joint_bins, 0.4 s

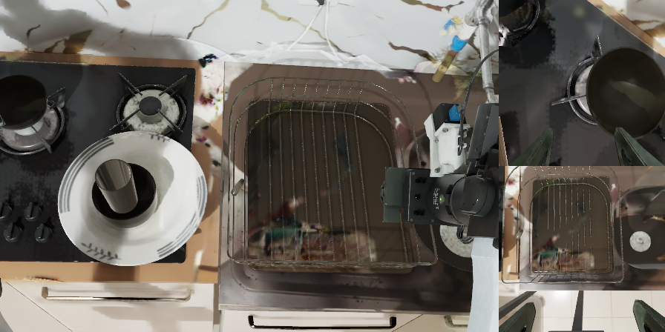R joints -13 77 99 -85 -7 -10, 273 -272 308, 46 2 -89, -1 -100 -3, 92. L joints 25 117 99 -40 8 -10, 479 428 129, 53 9 -84, 49 -85 21, 61. Camera -14 2 915, 47 -6 -88, -1 -100 7

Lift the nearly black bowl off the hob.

128 128 128 128 128 128 255 128 128 128 128 127 129 167
